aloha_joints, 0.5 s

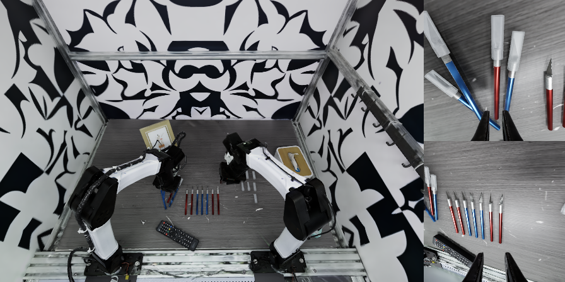R joints 27 95 77 -63 -16 29, 273 -113 128, 0 32 -95, -2 -95 -32, 23. L joints -33 106 73 -57 0 -16, 277 126 44, 0 1 -100, -29 -96 -1, 17. Camera -121 -45 885, 63 -2 -78, -2 -100 1
[-0.581, 1.842, 1.277, -0.989, -0.003, -0.271, 0.18, 0.476, 1.656, 1.342, -1.104, -0.286, 0.505, 0.24]

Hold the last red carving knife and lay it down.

[-0.581, 1.841, 1.254, -0.963, 0.000, -0.266, 0.16, 0.485, 1.667, 1.352, -1.090, -0.314, 0.510, 0.24]
